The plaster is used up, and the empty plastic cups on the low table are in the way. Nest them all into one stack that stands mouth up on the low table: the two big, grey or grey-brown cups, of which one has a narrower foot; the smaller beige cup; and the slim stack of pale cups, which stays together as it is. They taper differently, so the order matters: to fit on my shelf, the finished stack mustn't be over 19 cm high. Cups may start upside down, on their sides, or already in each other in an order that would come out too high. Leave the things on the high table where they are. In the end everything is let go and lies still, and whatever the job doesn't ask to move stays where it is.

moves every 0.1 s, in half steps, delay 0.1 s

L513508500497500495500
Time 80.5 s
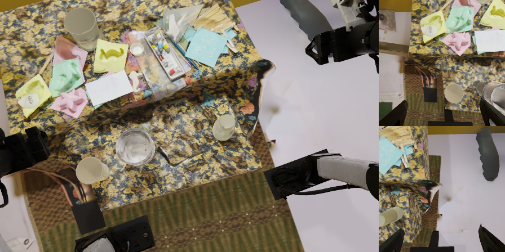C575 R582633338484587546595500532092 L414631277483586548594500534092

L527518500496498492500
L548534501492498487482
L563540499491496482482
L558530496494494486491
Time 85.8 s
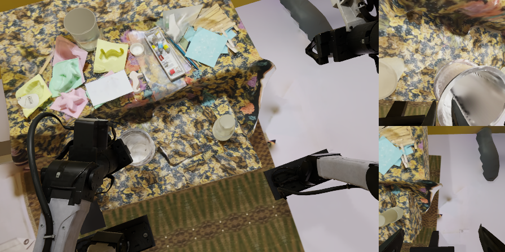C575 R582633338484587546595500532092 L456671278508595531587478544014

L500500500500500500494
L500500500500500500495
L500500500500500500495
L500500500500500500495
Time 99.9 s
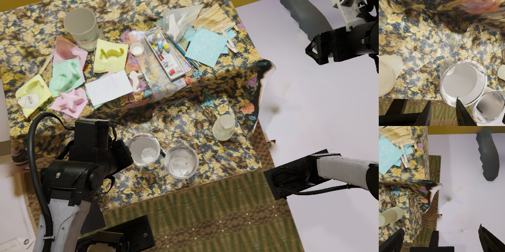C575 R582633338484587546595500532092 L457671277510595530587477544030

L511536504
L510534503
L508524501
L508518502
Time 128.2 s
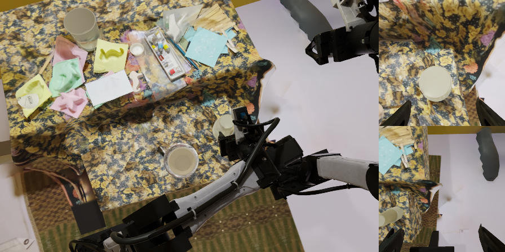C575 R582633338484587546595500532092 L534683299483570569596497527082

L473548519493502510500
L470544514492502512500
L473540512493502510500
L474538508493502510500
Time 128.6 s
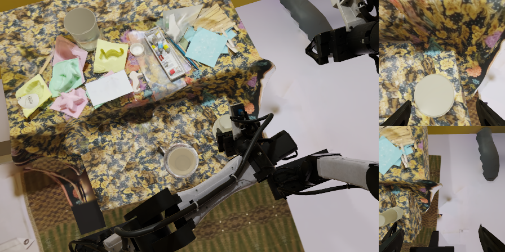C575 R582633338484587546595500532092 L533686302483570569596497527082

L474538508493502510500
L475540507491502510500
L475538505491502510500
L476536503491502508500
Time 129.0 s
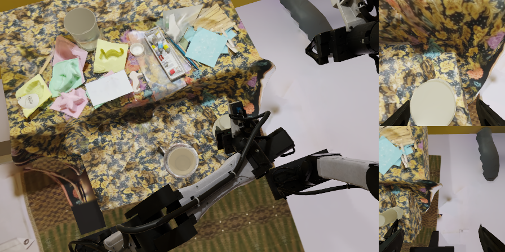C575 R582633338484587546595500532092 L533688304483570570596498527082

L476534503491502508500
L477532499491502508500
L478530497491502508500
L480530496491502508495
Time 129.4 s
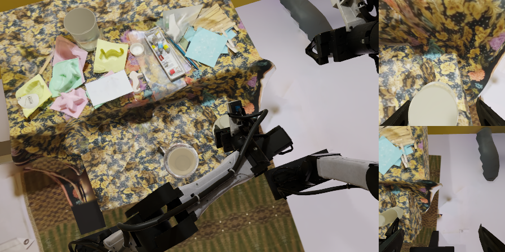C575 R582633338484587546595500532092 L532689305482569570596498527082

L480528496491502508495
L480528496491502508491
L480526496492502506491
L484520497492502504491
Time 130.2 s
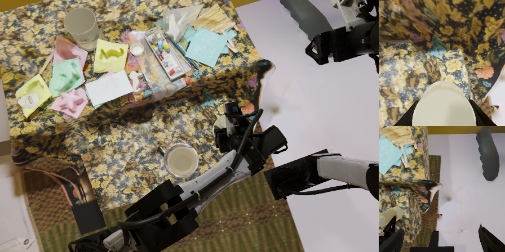C575 R582633338484587546595500532092 L530693305481572567597502526059

L501498498500500500491
L501498498500500500491
L501498498500500500495
L501498498500500500495
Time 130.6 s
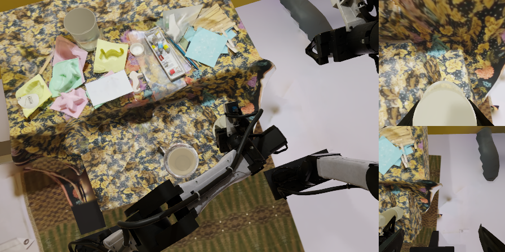C575 R582633338484587546595500532092 L530693305481572567597502526056

L501498498500500500495
L500498500500500500506
hold
hold
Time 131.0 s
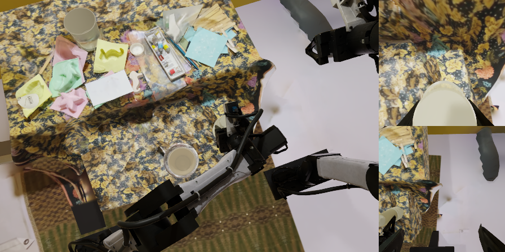C575 R582633338484587546595500532092 L530693305481572567597502526056

R494498494500500506500 L500488500
R485496487498500512500 L500476500
R467492472496500526500 L504452501503500490500
R452488459494502538500 L505428504508498482500
R441484447492504550500 L506406506513498466500
R434482445489504555500 L505388510519496454500
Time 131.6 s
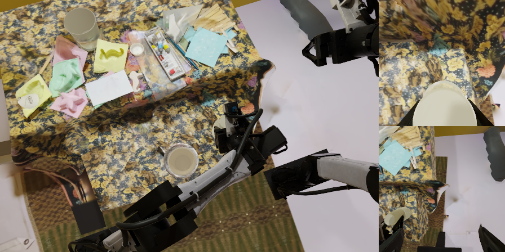C575 R578632334473585545594513532092 L530690304483572567597499525056

R431482448485502558500 L496386511521494448500
R431482453485502560500 L490398511520494450500
R434480458482500562500 L484414510518494449500
R434476462484500562500 L482420509517494449500
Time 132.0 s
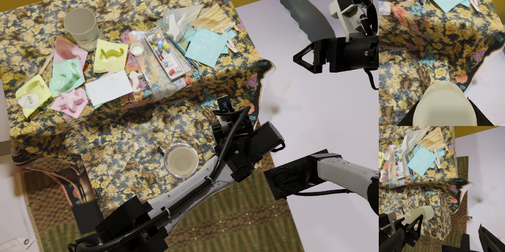C575 R568630327452578541587539529092 L530676306501566575592470525056

R439474468482502562500 L480422508516494451500
R443474467482502562500 L480418510517494449500
R448472466480502563500 L479420512517494449500
R450472465478502562500 L477424512517496447500
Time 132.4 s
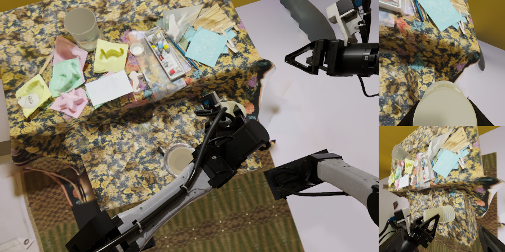C575 R560627324432563538573563526092 L527666309514557581581446524056

R450474461476500562500 L478428510517496447500
R452480455474500561500 L477432507517498449500
R453492451471498558500 L479434508517498449500
R454502447468494555500 L477436507517498449500
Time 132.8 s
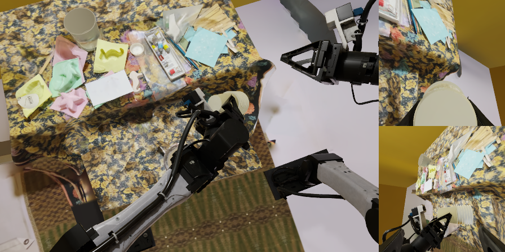C575 R555624321419545537556580523092 L524659311524545586565427520056

R458510453467492544500 L478438503517500449500
R467514458467492536500 L480440502517500449500
R478510470474494523500 L484440499517502449500
R486506479479494512500 L484442497517502447500
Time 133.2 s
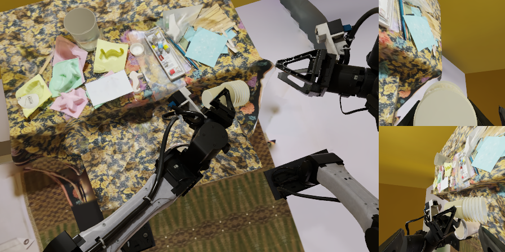C575 R550625316410530533536592514092 L520651313532527591541410512056

R490502486487494508500 L487446494517504447500
R493502489492494506500 L490448493517504449500
R493504489494496504500 L495450490515506448500
R494504492495496503500 L497450491515506448500
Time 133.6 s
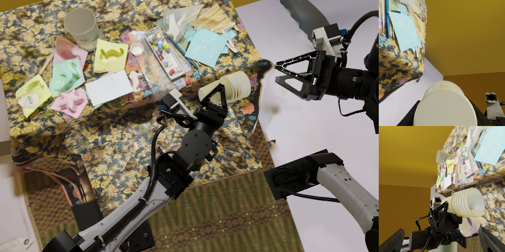C575 R549625315410529531534593511092 L519646313536510593519402504056

R496502492 L503452490515508448500
R497500495 L506462494512508451500
R499500496 L509484497507508466500
L513500500502508475500
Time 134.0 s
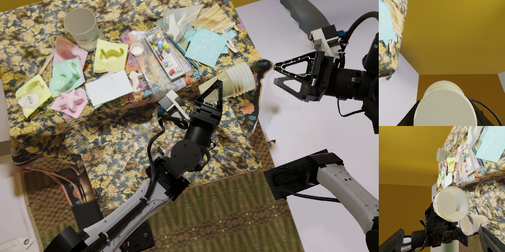C575 R548626314409529529533594510092 L519638313538489592490401493056

L517496499504508476500
L520488498504510474500
L518492497503510478500
L518490497505508478500
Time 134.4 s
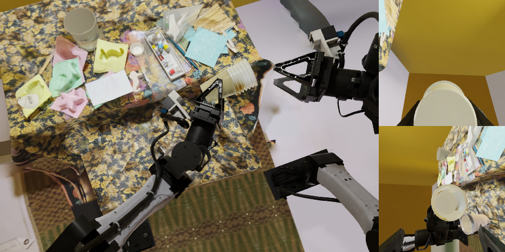C575 R548626314409529529533594510092 L520637314537483591478403491056

L520488498505508478500
L518492497502508486500
L514490496501506490500
L510480495504506493500
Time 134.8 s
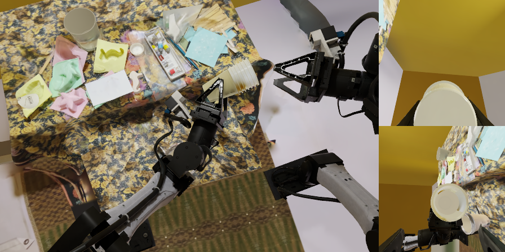C575 R548626314409529529533594510092 L521638314537481591472404491056

L510480495504506493500
L510480495504504493500
L510480495504504493500
L510484495504504495500
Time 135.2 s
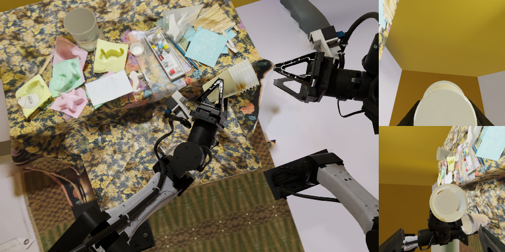C575 R548626314409529529533594510092 L522638314538480590471405491056

L507486498
L506488500
L504488499
L504490501
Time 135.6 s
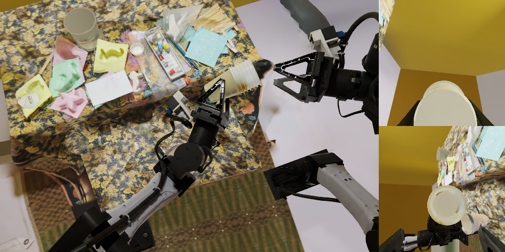C575 R548626314409529529533594510092 L522637313538479590470405491056

L502494501
hold
hold
hold
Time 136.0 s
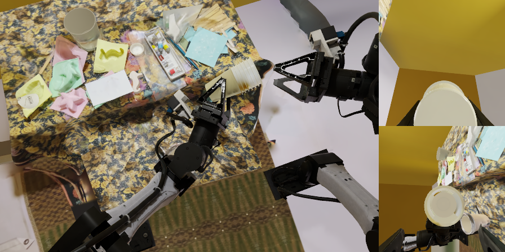C575 R548626314409529529533594510092 L523636313538478590469405490056

R491504503
R481510507499498502500
R467520512497498503500
R462528515489500503500
R463530516485502501500
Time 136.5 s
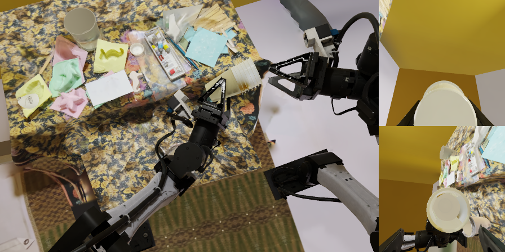C575 R544626314407525526530594516092 L523636313538478590469405490056

R475526517485506500500
R479526519487506500500
R480522517490506499500
R479520514490506499500
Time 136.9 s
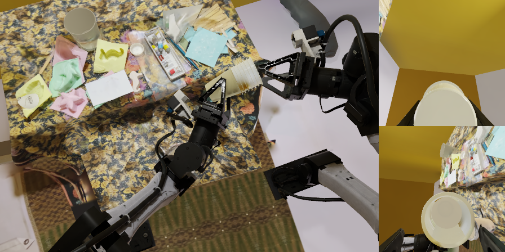C575 R540628315406525525529595514092 L523636313538478590469405490056

R481520515490506499500
R482518517492506498500
R486518517492506498500
R487518515492506498500
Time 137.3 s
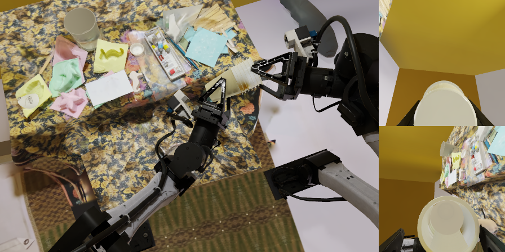C575 R537629316406525524529595513092 L523636313538478590469405490056

R486516512494506498500
R487516513494504498500
R494514513494504498500
R496514511494504498495
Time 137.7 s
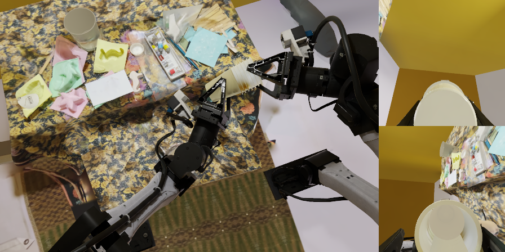C575 R535630316406525524529595512092 L523636313538478590469405490056

R497512510494504498495
R497512510494504498491
R497510510494504498491
R498510508496504499491
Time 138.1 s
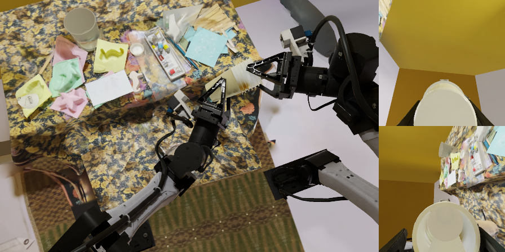C575 R535630317407526525529595511082 L523636313538478590469405490056

R499506504498502499491
R499504502498502499491
R498500499500500500491
R498500499500500500491
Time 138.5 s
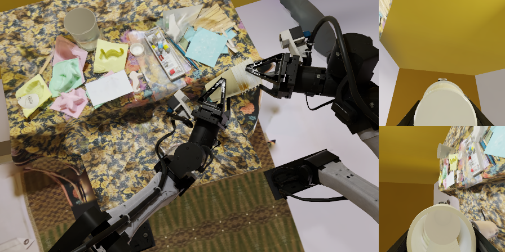C575 R535631318407527526530595509069 L523636313538478590469405490056

R500500500500500500491
R500500500500500500495
R500500500500500500495
R500500500500500500495
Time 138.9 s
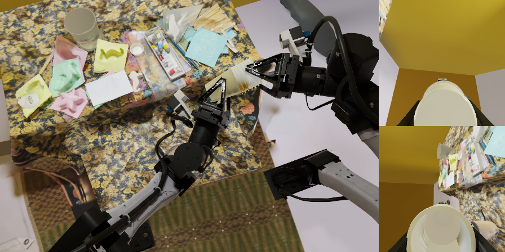C575 R535631318407527526530595509068 L523636313538478590469405490056

R500500500500500500506
hold
hold
L500500500500500500525
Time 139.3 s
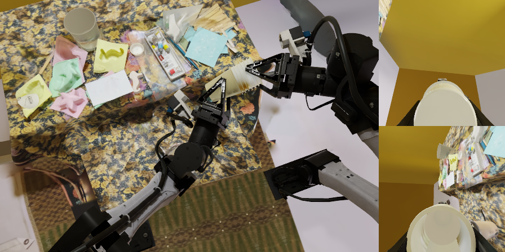C575 R535631318407527526530595509068 L523636313538478590469405490056

L500500500500500500525
L500500500499500502514
hold
hold
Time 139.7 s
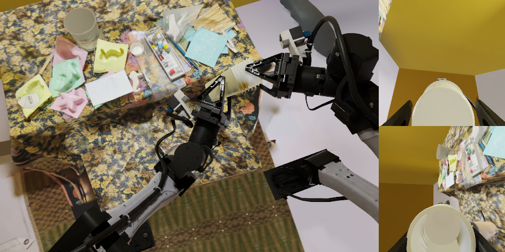C575 R535632318407527526530595509068 L523636313538478590469406490080

hold
L495504488
L490506478
L478514451
L462522429
L462516442
R492500493501498496500 L452516447500494506500
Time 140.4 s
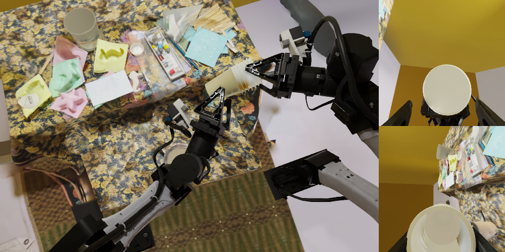C575 R535632318407527526530595509068 L522637305541478588469405491080

R483502488503498490500 L443522442496492511500
R486500491503500490500 L450520452497492510500
R476494488510500482500 L447518464496488520500
R462488479517500474500 L441534475491486533500
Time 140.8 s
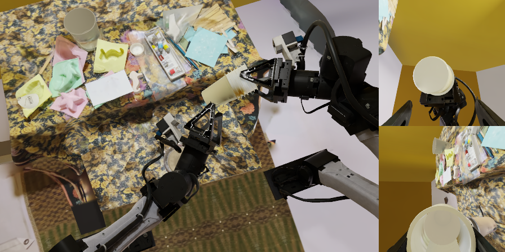C575 R532635315408533523535594506068 L517638298541480589472404491080

R452484472526496464500 L433536480493484542500
R455482477531500462500 L432526491496484545500
R461484485534502459500 L434530504495482549500
R465490485534502459500 L429530513494482551500
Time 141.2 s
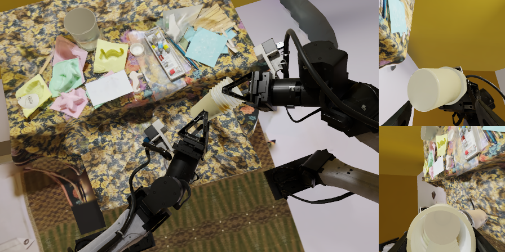C575 R523636307415549518551585514068 L511642295542494591494400496080

R467494485535502457500 L426522520496480551500
R469494484535502457500 L425506524501480549500
R468488488536502459500 L436488521502486547505
R468484490538504462500 L439482520502488547505
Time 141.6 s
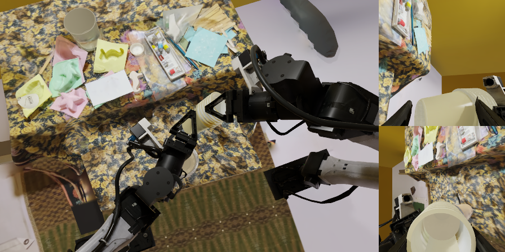C575 R516639298431570520572564527068 L499649298532514594526403505083

R466482487539502464500 L437478520501490549500
R465484485538502466500 L437478520499494548500
R464486480538504466500 L435474519499496548500
R461486477538504468500 L434470516499498548500
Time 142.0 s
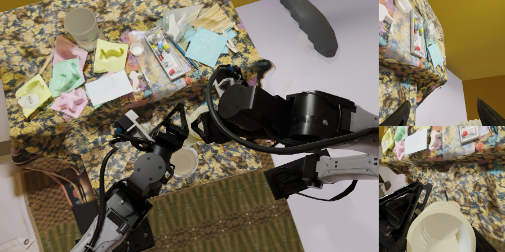C575 R510641291446580526582543539068 L490649301524525594547412511085

R457492471538504472500 L431468513497500549500
R454496466538504474500 L429468511495500549500
R469490484530506486500 L452470506500502534500
R468494483527506488500 L449468502500504534505
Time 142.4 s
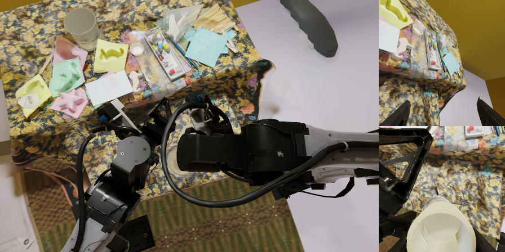C575 R502645281463585537586516549068 L479646303515537592568429517085

R470498476528504486500 L437472499495502536505
R468496475522502490500 L445472501496502530500
R472502483519502493500 L440464497496504532500
R480494491516504497500 L429468492490504537500
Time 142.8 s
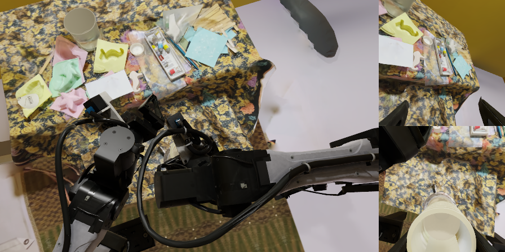C575 R499649275472585544586502551068 L470644303509545589579443521089

R484486497515504500500 L441470494495502530500
R487486502511504504500 L440466491495504530500
R493482508509504505500 L431472486490506532500
R494480511509504505500 L435472487490504530500
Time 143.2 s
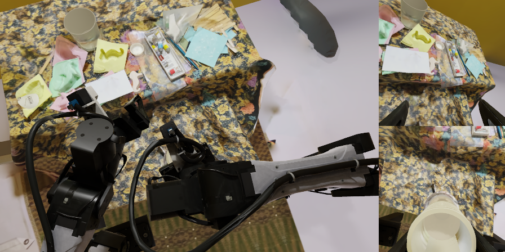C575 R498649273474584547586498551068 L461641302503552585586456524089

R495482509507502504500 L435470485488506530500
R495484509507502504500 L429478479484506531500
R496488507505502504500 L426478480484506529500
R499492504 L428478475483508526500
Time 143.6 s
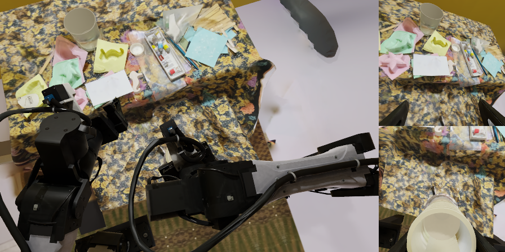C575 R497647274473583549586499550068 L447636298493560579592473528089

R499496502 L430480471479508525500
L426482468477506524500
L425482465477506520500
L424486461475504517500
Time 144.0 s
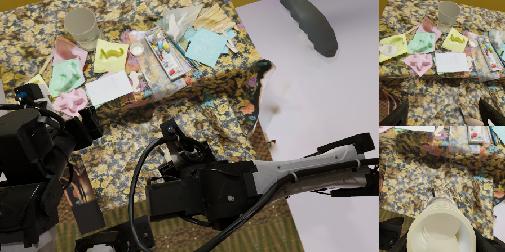C575 R497647274472582550587499550068 L436634292488569571594485531089

L427488460476504515500
L452490474484506512500
L457494476485506508500
L461498471482504503500
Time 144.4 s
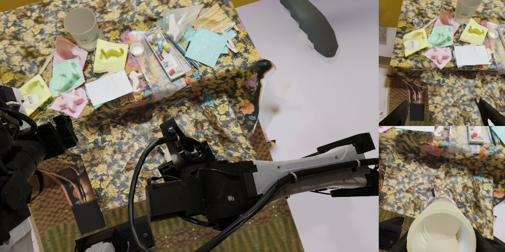C575 R497647274472582550587499550068 L425631285483578561595495532089

L457500469482500503500
L464498476487500502500
L471500480489500503500
L478500484491500501500
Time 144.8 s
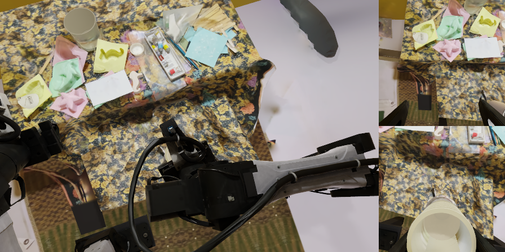C575 R497647274472582550587499550068 L419631281482583553594498533089

L480502485493500502500
L482502486494500500500
L482502484494500500500
L483502486492498498500
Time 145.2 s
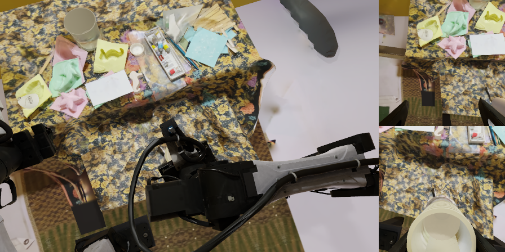C575 R497647274472582550587499550068 L416631279482584551594500533089

L483504486492498498500
L487504489
L492504493
L496502494
